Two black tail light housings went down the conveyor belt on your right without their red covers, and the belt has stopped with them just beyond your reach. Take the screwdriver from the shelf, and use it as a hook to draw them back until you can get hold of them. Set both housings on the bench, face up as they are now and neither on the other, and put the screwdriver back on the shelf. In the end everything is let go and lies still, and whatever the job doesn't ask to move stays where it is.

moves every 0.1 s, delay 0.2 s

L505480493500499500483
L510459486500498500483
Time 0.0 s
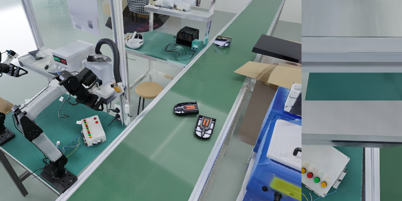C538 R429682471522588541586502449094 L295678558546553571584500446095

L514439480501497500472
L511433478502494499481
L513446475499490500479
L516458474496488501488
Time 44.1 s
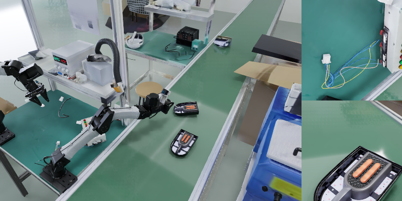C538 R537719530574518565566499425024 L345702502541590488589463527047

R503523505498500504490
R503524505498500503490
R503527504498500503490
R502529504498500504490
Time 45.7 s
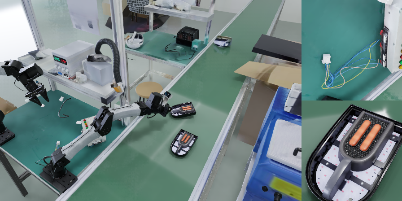C538 R533729526566547559566501425024 L345702502541590488589463527047

R470510446489509513490
R472509446491509511490
R475508447492510510490
R475508446492510509490
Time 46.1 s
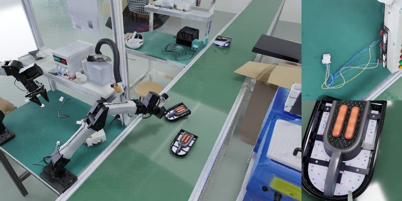C538 R525729516563557553563502423024 L345702502541590488589463527047

R476507445492511509490
R474507445492511509490
R474507444492512510490
R474507443492512510490
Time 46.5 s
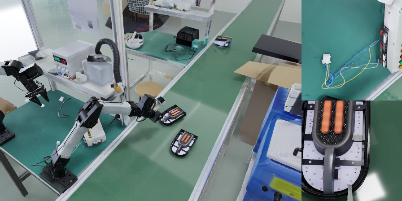C538 R517729506562561549560502420024 L345702502541590488589463527047

R482501454492510509490
R490494465493509507490
R490478471495507503490
R487461471498507500490
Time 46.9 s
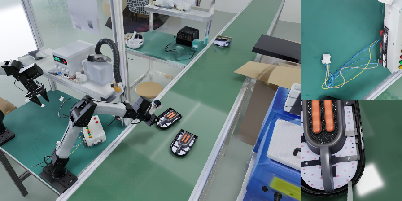C538 R512728497562564545556503417024 L345702502541590488589463527047

R481449457501509493490
R479440447506510486490
R484450449507510485490
R495458461507509485490
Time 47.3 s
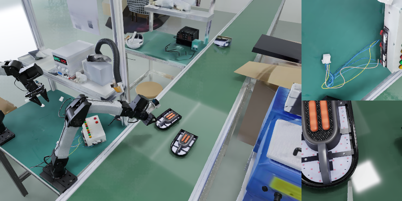C538 R507722490564564542554501416024 L345702502541590488589463527047

R501468474506507486490
R500478480505506490490
R499480482504505492490
R500476483504505492490
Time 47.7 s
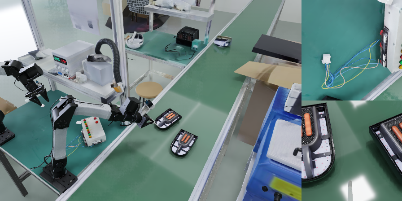C538 R503714479573555541548500412024 L345702502541590488589463527047

R500474483504505491490
R499475484504505492490
R499478484504505493490
R499479484503505493490
